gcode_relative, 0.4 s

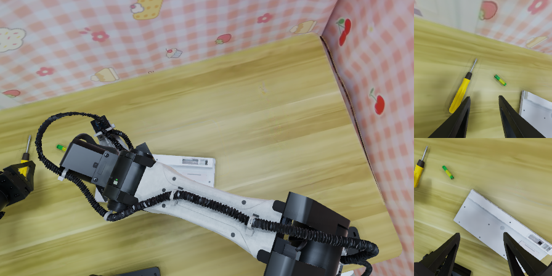R 253 158 102, 25 24 -94, 33 -93 -15, 73. L 300 391 76, 64 -16 -76, 13 -94 31, 47. Camera 141 0 758, 22 -4 -98, -19 -98 0

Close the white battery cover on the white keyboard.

T1 G91 G1 X-9.5 Y-39.5 Z-12.7 A-3.2 B5.7 C-8.8 S73.7
T2 G91 G1 X-1.1 Y-11.7 Z8.2 A-1.4 B7.8 C6.6 S47.5
